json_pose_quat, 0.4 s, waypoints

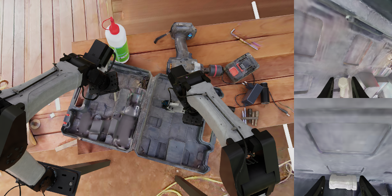R 322 -160 23, -8 -41 -91, 100 -7 -5, 57. L 353 171 25, 8 -26 -96, 32 -91 27, 30. Camera 157 -1 769, 25 5 -97, 22 -98 0
{"right": {"position": [0.322, -0.160, 0.023], "rotation": [0.125, 0.711, 0.671, -0.172], "gripper": 0.057}, "left": {"position": [0.353, 0.171, 0.025], "rotation": [0.135, 0.977, 0.166, 0.019], "gripper": 0.030}}

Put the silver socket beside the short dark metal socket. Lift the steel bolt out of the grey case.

{"right": {"rotation": [0.126, 0.709, 0.672, -0.172], "gripper": 0.024}, "left": {"position": [0.352, 0.171, 0.025], "rotation": [0.133, 0.977, 0.168, 0.015], "gripper": 0.000}}
